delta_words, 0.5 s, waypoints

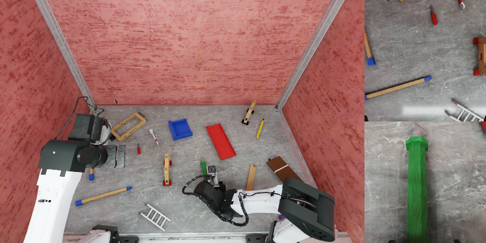R 132 857 338, -6 70 71, 99 -2 11, 46. L -241 582 321, -1 89 46, 100 -1 3, 94. Camera 885, 1 77 64, 100 -1 0

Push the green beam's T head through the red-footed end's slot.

R left 7 down 12 away 7 tipnear 1 tipleft 1 open 1 L right 0 tipaway 0
